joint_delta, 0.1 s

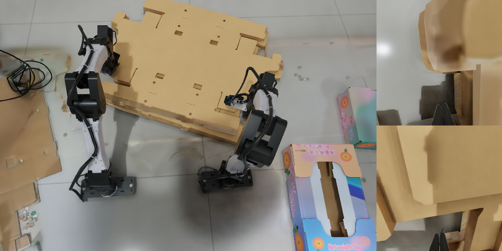R joints -25 90 52 -42 -1 -92, 263 -351 49, 17 -6 -98, 91 -38 18, 0. L joints -2 136 112 -51 -7 -66, 521 236 35, 27 13 -95, 88 -43 19, 0. Camera -146 -32 1007, 36 -6 -93, -7 -100 4

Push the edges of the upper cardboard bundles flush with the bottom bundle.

R494443619376500489519 L506453609385511508519
